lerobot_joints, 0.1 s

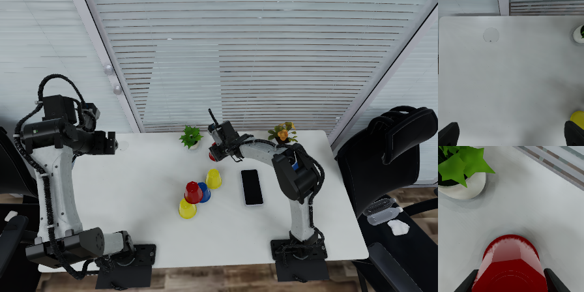R joints 34 116 79 -19 0 0, 415 -27 48, 46 32 -83, 57 -82 0, 58. L joints 13 77 99 -85 7 12, 273 353 309, 48 -1 -88, -1 -100 1, 94. Camera -151 8 926, 56 -4 -83, -4 -100 2
{"right_j1.pos": 34.4, "right_j2.pos": 116.0, "right_j3.pos": 78.6, "right_j4.pos": -18.6, "right_j5.pos": -0.1, "right_j6.pos": -0.4, "right_grip.pos": 62, "left_j1.pos": 13.4, "left_j2.pos": 76.5, "left_j3.pos": 99.2, "left_j4.pos": -84.6, "left_j5.pos": 7.2, "left_j6.pos": 11.8, "left_grip.pos": 100}

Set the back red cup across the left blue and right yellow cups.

{"right_j1.pos": 34.4, "right_j2.pos": 116.0, "right_j3.pos": 78.6, "right_j4.pos": -18.6, "right_j5.pos": -0.1, "right_j6.pos": -0.4, "right_grip.pos": 57, "left_j1.pos": 13.4, "left_j2.pos": 76.5, "left_j3.pos": 99.2, "left_j4.pos": -84.6, "left_j5.pos": 7.2, "left_j6.pos": 11.8, "left_grip.pos": 100}
